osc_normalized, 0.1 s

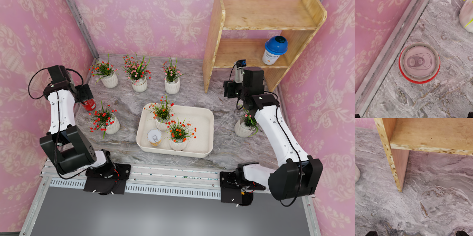R 358 -223 256, 80 17 -58, 21 -98 1, 66. L 283 471 179, 47 30 -83, 50 -87 -3, 91. Camera -193 -15 902, 49 2 -87, 7 -100 1

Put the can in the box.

[0.000, 0.000, 0.000, -0.006, -0.004, -0.002, -0.44, 0.001, -0.002, 0.000, 0.000, 0.000, 0.000, -1.00]
